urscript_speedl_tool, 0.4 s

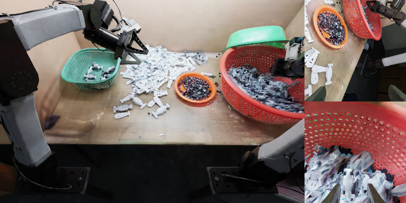R 544 423 494, 23 69 69, 96 -6 -26, 39. L -39 322 447, 89 44 -13, 34 -83 -44, 86. Camera 549, 0 80 60, 100 0 0

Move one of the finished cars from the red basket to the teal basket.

speedl(in_tool([-0.013, 0.003, 0.024, 0.00, -0.01, 0.00]), a=5) # right
rq_move(151) # right
speedl(in_tool([0.000, 0.000, 0.000, 0.00, 0.00, 0.00]), a=5) # left
rq_move(16) # left
